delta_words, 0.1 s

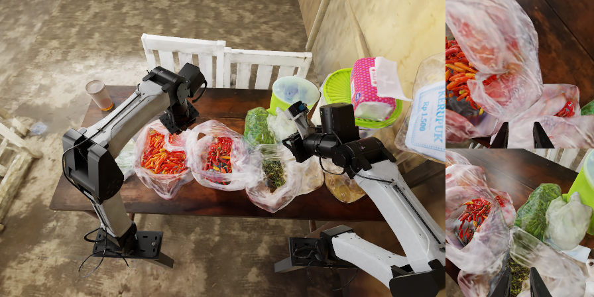R 195 611 376, -42 72 55, 83 7 55, 21. L -129 657 452, -5 98 19, 77 -8 64, 27. Camera 831, 0 87 50, 100 0 0

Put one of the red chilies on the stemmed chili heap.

R left 36 down 2 away 4 tipaway 6 ccw 7 tipleft 4 close 1 L right 30 down 24 away 5 tipnear 3 ccw 10 tipright 1 close 1
